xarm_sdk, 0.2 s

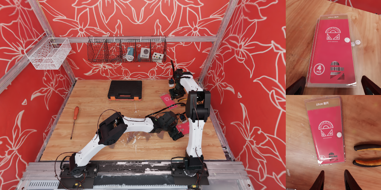R 453 -284 88, 15 5 -99, 29 -96 0, 35. L 227 -282 33, 19 -73 -66, -95 -31 8, 93. Camera -197 -51 848, 67 0 -74, -1 -100 0
right.set_servo_cartesian([453.2, -284.3, 87.9, -179.9, -9.1, 17.0])
right.set_gripper_position(316)
left.set_servo_cartesian([226.6, -282.3, 33.4, 173.1, -48.6, -66.6])
left.set_gripper_position(845)

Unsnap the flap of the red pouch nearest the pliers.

right.set_servo_cartesian([453.5, -284.2, 88.0, -179.9, -9.2, 17.0])
right.set_gripper_position(325)
left.set_servo_cartesian([226.6, -281.5, 53.6, 173.1, -49.6, -66.4])
left.set_gripper_position(850)
